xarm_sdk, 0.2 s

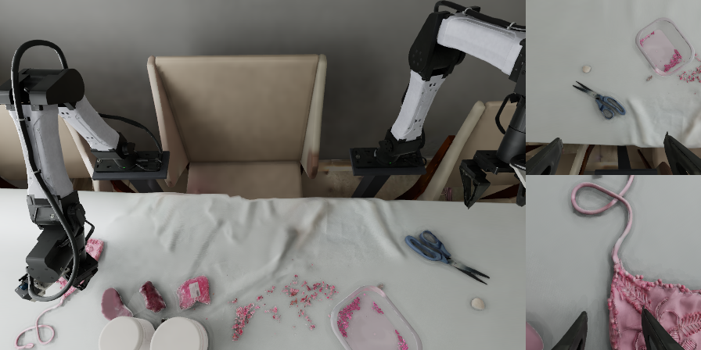R 356 -460 33, 40 -29 -87, -59 -81 0, 48. L 278 440 312, 50 0 -87, -2 -100 -1, 92. Camera 499 1 842, -47 1 -88, 2 100 0
right.set_servo_cartesian([356.0, -460.0, 33.0, -179.9, -29.4, -36.4])
right.set_gripper_position(441)
left.set_servo_cartesian([277.9, 440.4, 311.8, -179.3, -30.0, -1.7])
left.set_gripper_position(850)

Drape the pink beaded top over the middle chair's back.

right.set_servo_cartesian([353.9, -459.7, 13.2, -180.0, -28.8, -36.8])
right.set_gripper_position(440)
